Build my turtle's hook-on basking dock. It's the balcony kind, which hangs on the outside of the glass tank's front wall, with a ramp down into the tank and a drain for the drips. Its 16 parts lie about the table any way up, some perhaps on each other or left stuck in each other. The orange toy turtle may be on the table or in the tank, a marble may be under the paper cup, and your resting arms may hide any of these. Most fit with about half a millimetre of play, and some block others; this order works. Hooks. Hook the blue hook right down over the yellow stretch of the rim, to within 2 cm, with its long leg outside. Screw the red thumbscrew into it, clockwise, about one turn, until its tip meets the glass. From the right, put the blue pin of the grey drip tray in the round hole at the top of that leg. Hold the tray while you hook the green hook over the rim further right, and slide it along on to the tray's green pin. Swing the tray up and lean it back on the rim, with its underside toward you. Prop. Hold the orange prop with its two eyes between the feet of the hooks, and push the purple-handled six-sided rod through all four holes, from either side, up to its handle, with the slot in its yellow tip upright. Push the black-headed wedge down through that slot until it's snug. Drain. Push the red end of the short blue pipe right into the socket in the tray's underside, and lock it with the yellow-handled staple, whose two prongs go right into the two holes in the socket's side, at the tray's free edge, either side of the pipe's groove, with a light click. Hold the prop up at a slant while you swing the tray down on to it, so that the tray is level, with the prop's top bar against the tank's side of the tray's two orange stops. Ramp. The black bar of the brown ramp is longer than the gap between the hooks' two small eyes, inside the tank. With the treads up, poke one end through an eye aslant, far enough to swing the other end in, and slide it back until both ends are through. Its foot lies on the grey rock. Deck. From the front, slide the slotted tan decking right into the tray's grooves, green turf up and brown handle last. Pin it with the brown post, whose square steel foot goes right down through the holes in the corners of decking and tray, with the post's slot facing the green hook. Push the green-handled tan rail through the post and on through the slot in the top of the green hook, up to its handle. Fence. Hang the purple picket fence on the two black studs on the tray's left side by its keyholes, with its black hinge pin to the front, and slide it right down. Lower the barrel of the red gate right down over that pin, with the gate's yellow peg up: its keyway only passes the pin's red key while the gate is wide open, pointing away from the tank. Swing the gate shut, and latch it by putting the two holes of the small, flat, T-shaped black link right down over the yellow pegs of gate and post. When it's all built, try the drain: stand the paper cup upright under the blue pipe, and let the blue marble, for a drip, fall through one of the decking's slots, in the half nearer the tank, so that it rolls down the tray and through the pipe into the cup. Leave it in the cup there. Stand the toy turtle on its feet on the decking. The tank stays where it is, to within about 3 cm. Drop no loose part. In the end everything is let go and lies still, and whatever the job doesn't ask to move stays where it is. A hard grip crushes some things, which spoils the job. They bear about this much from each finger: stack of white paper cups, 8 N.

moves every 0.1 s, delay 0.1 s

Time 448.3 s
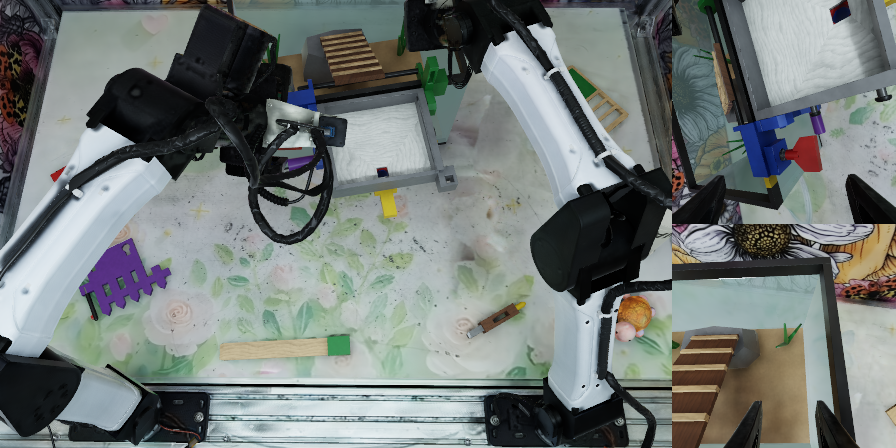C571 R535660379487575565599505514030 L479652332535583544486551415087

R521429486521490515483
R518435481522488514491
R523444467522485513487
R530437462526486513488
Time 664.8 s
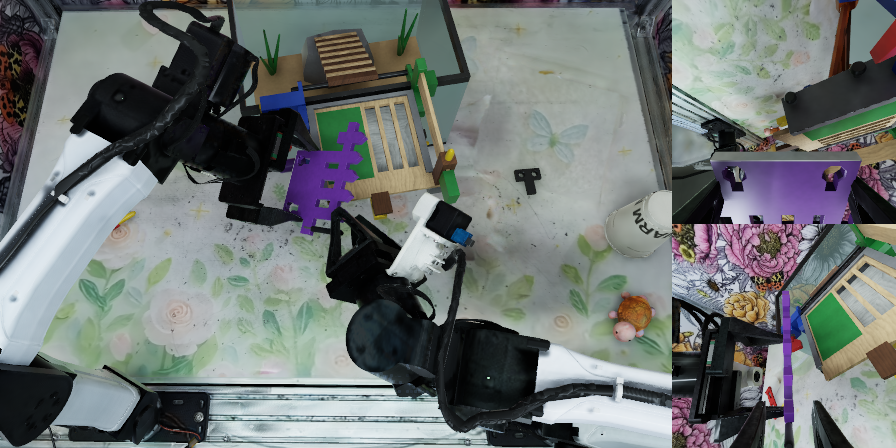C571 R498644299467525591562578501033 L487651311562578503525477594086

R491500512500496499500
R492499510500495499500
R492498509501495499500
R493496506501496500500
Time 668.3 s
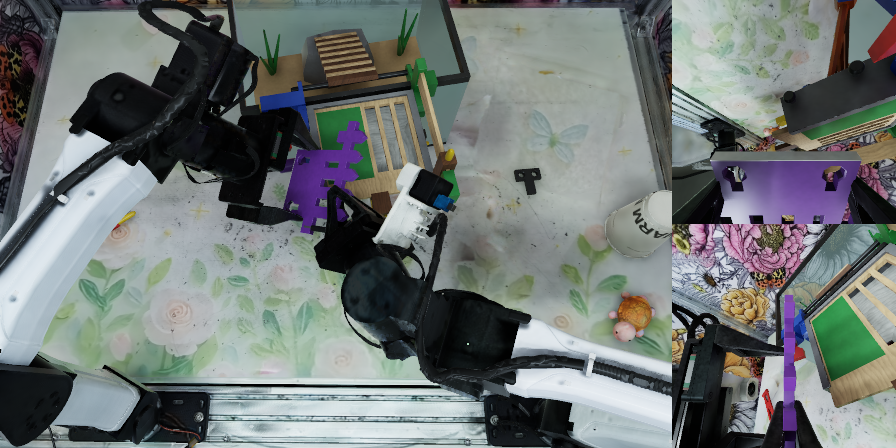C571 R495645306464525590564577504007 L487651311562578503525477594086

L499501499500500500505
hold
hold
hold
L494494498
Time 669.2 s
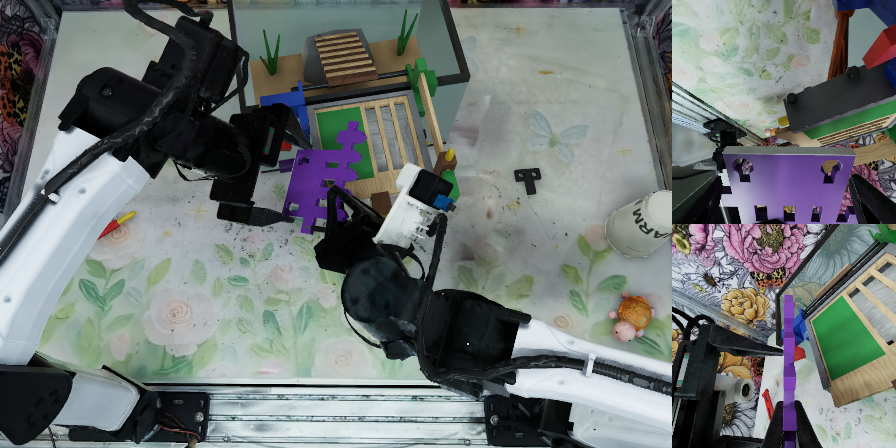C571 R495645306464525590564577504007 L483647311562579504524477594091

L493488496
L497495495
L499494497
L500493499
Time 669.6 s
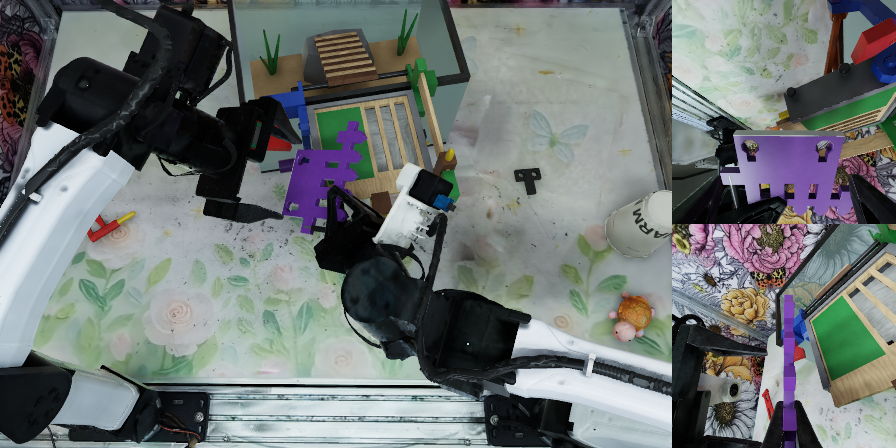C571 R495645306464525590564577504007 L481646310561579502525478594091

L500493500
L500494501
L500496501
L500498500
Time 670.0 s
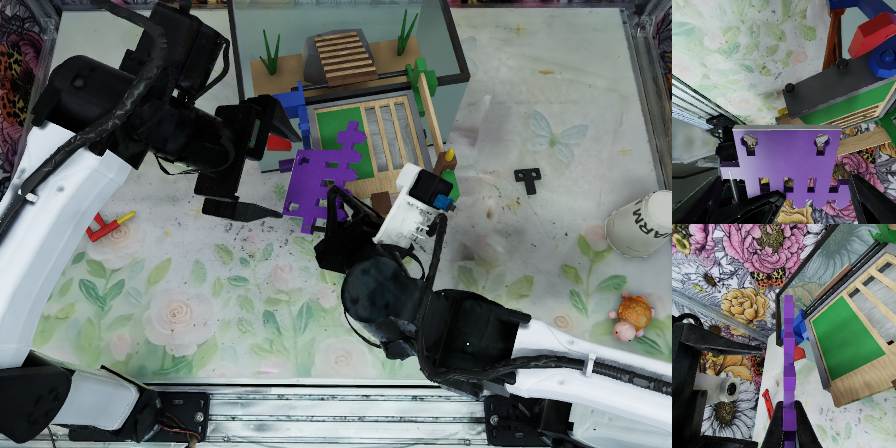C571 R495645306464525590564577504007 L481645311562578503525476594091

hold
hold
hold
L494502500506504503500
L488505500512508505500
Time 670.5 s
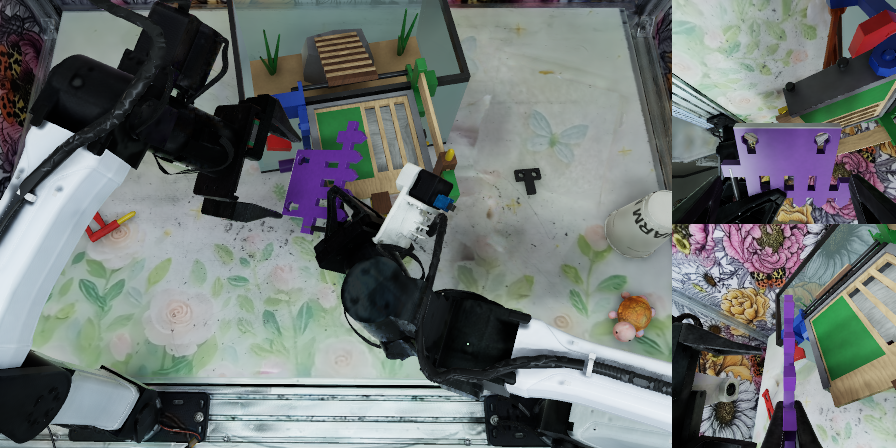C571 R495645306464525590564577504007 L481645310562578502526476593091

L483507499517512507500
L479511499519513509500
L479512501521514511500
L479514503521514512500
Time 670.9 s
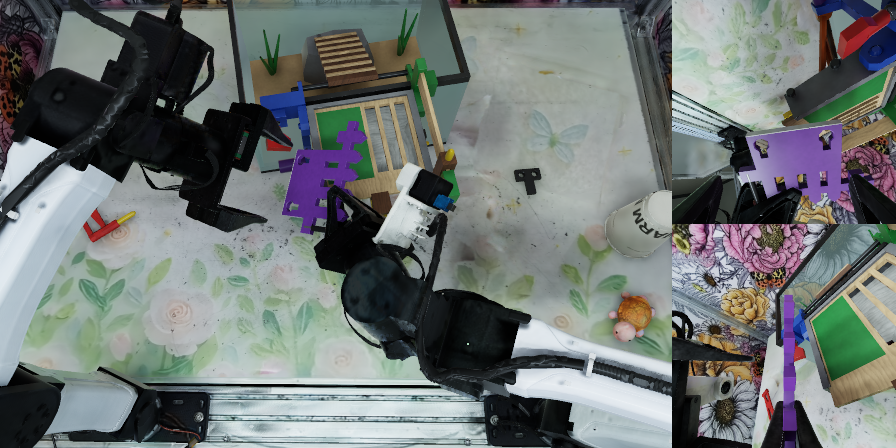C571 R495645306464525590564577504007 L476645309560580507538463585091

L478514504521515512500
L478514505521515513500
L477514506521515513500
L478513505521516514500
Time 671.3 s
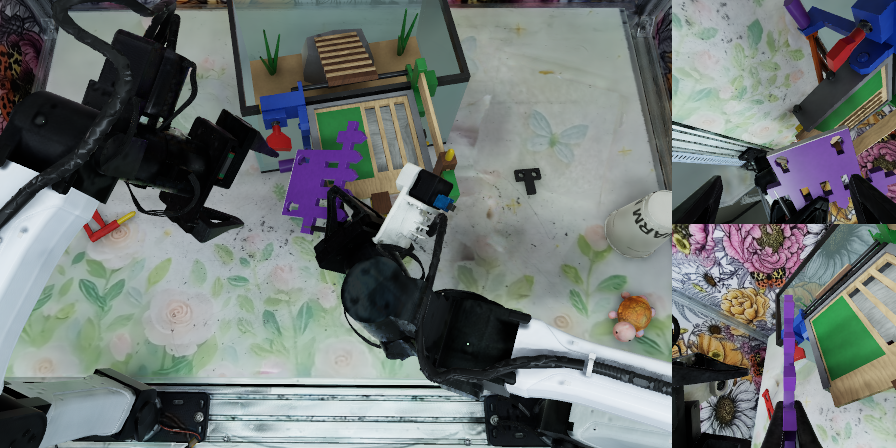C571 R495645306464525590564577504007 L471648308554583514553453570091

L477513506521516514500
L478513506521516515500
L478513506520516515500
L478513506519516516500
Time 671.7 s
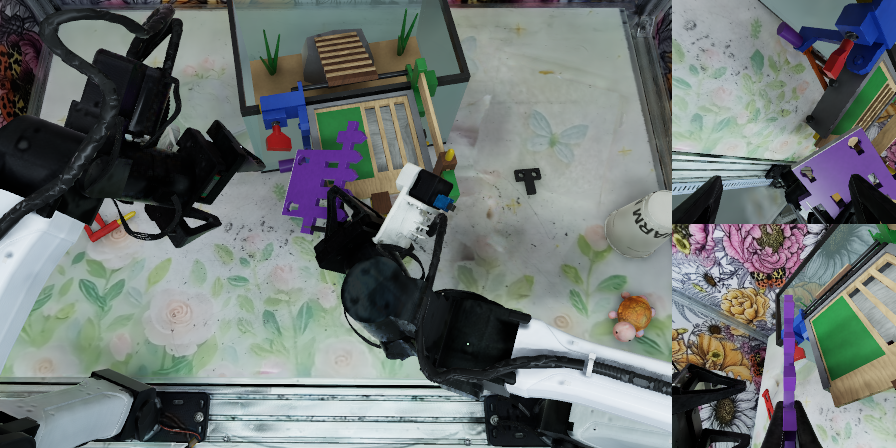C571 R495645306464525590564577504007 L465651307549585521568448551091

L477512506519516517500
L477513506519516517500
L476512506518516518500
L476512507518516518500
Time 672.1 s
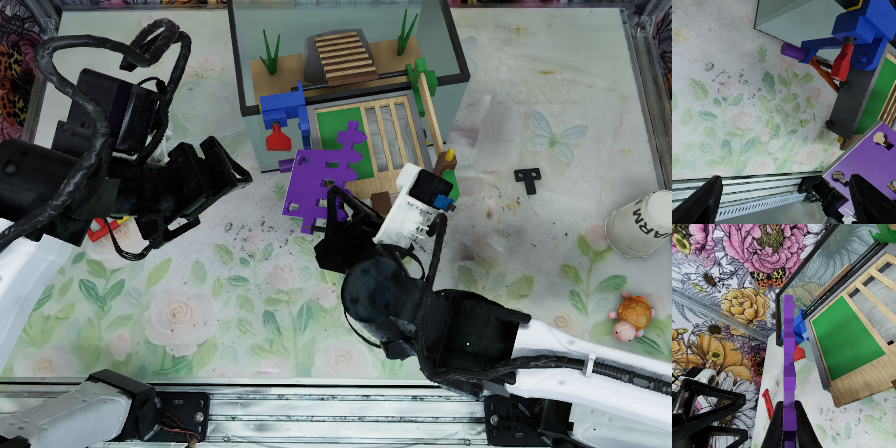C571 R495645306464525590564577504007 L459653306542586528581450531091

L476511507517516519500
L476512507516516519500
L476511507516516520500
L476512507516516520500
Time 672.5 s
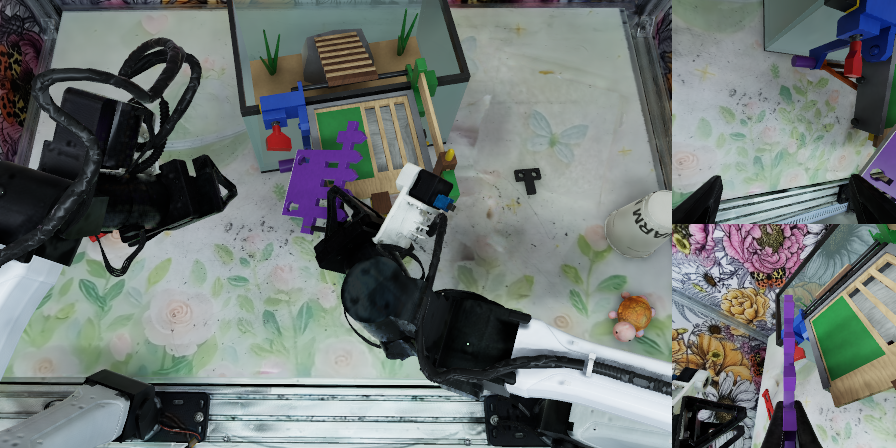C571 R495645306464525590564577504007 L453656306535587534591460510091

L476512506515516520500
L476511507515516521500
L477510507513515520500
L479509508512513519500
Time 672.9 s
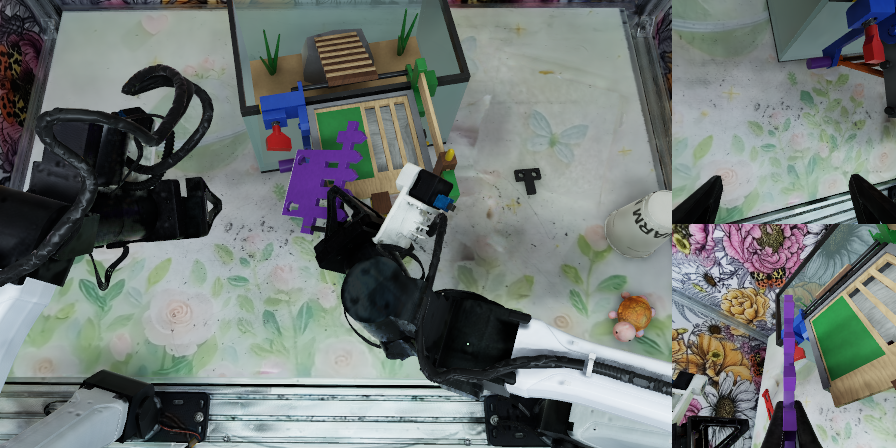C571 R495645306464525590564577504007 L447659306527587540596474491091

L481507508510511517500
L486506508508507512500
L488505507507506511500
L488506507506506511500
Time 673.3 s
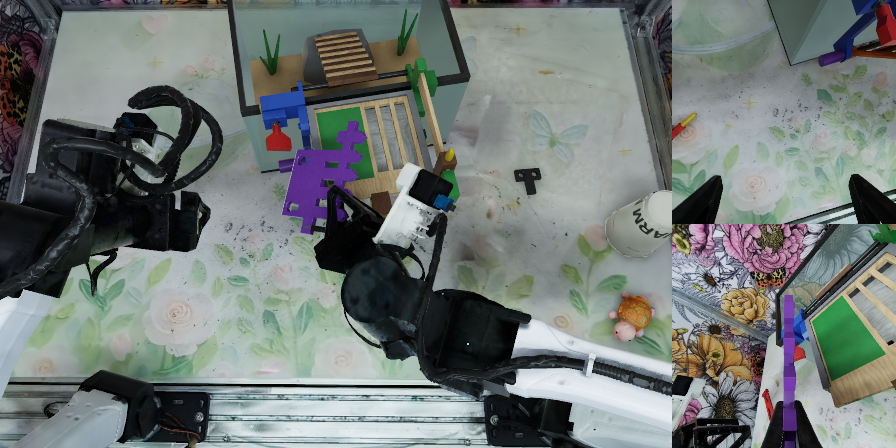C571 R495645306464525590564577504007 L443660306522587544597486480091

L487506506506506511500
L486507506507506512500
L488506506506504510500
L491504507505503508500
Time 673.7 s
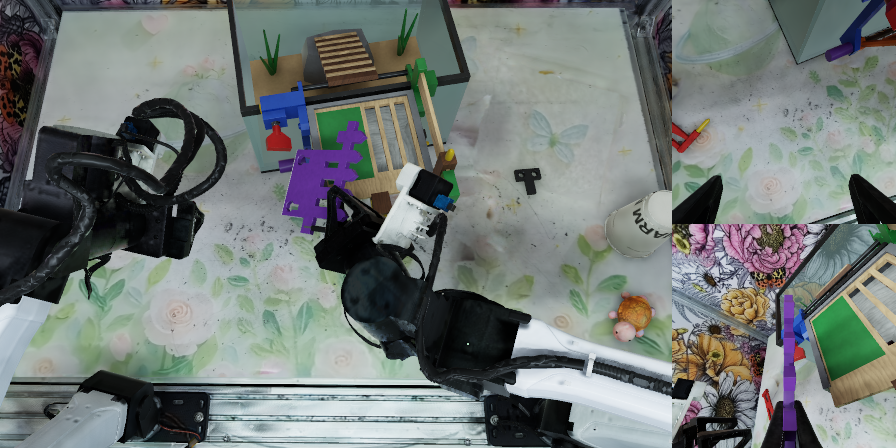C571 R495645306464525590564577504007 L440661305518587546596494472091

L493503508504501505500
L494503507503499504500
L495504507503499504500
L496504506503499503500
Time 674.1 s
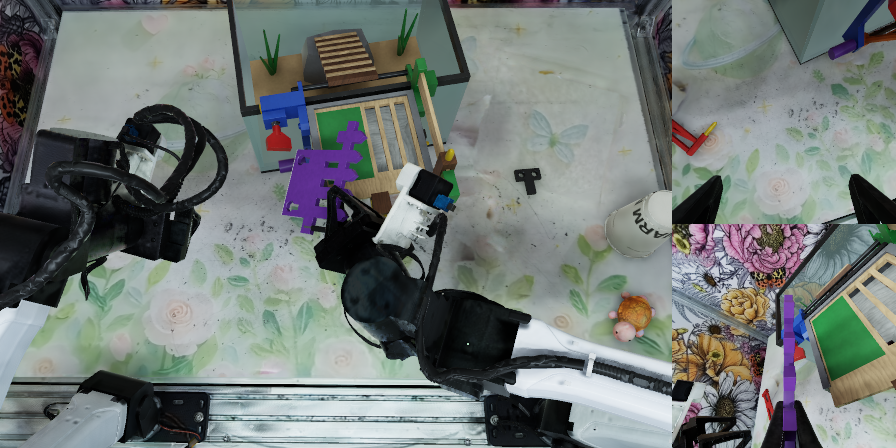C571 R495645306464525590564577504007 L439661306517587547596497471091

L497503505502499503500
L498500504
L499499503
hold
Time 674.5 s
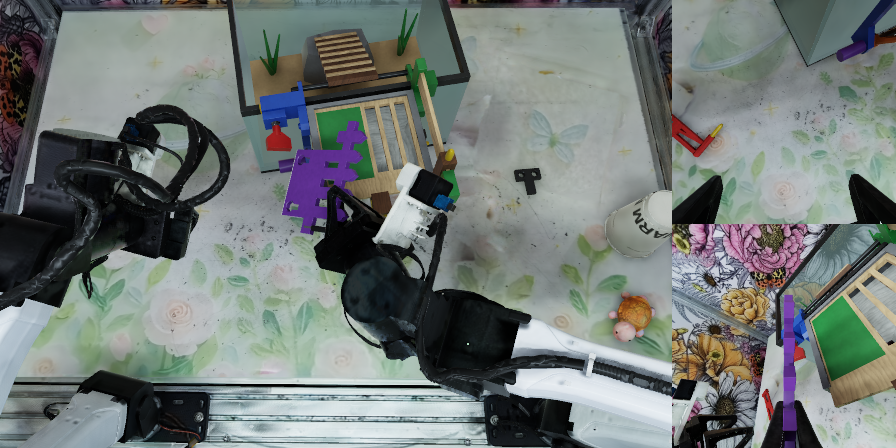C571 R495645306464525590564577504007 L438662307514586549596500472091

hold
hold
hold
R506487501500499493494 L491480502
R512474501499497485494 L482460506
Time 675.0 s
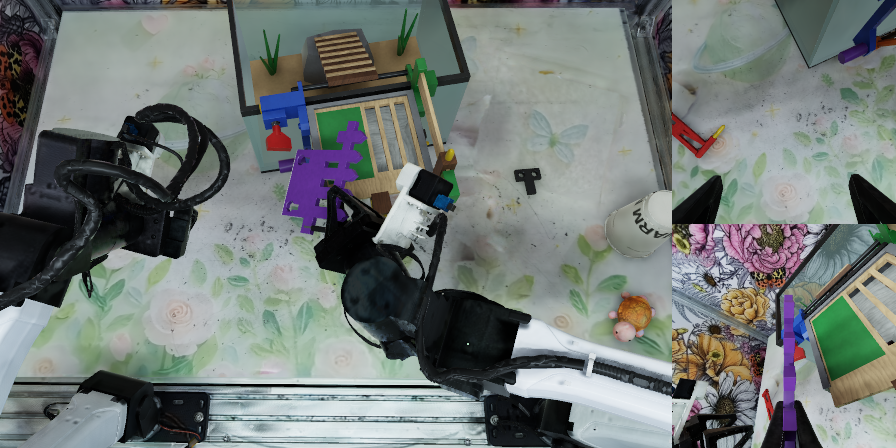C571 R495645306464526590565576504007 L438661308513586549596501472091

R518464499499495480494 L477452506497500500500
R524462498498494477494 L480460501495501500500
R518478497496493473494 L486491489487502501500
R509495498493492469494 L490513483481501502500
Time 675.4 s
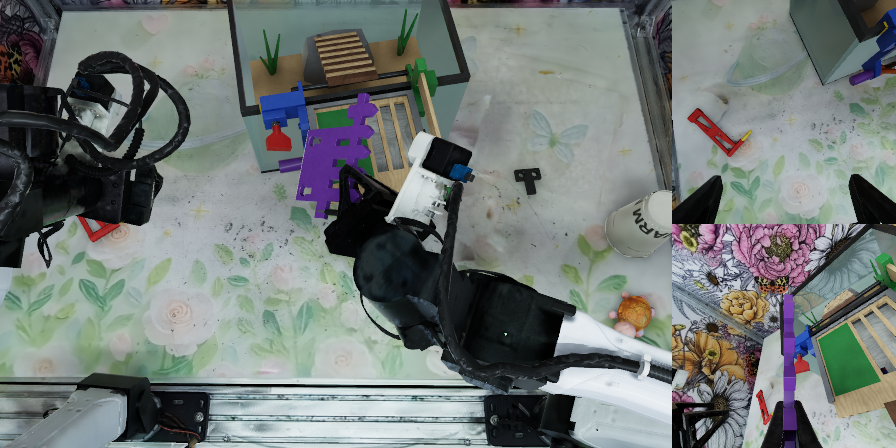C571 R501629307466530589575566507007 L429647313509586550597504476091

R495511500491492468494 L494531479478499503500
R486523502490492469494 L496538478479497503500
R485527502491493473494 L496535479482496504500
R484528503492494476494 L494538476481495505500
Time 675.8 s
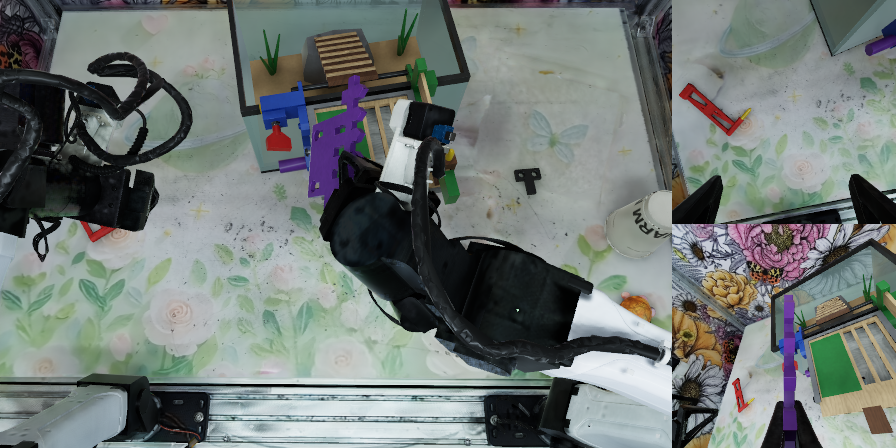C571 R497628308470544585589545508007 L427656308505594533597503477091

R483524504492494478494 L494539476481495507500
R482520504493495481494 L494537477482495507500
R481523505492495481494 L493536474482495508500
R482526504492495480494 L491535471482494510500
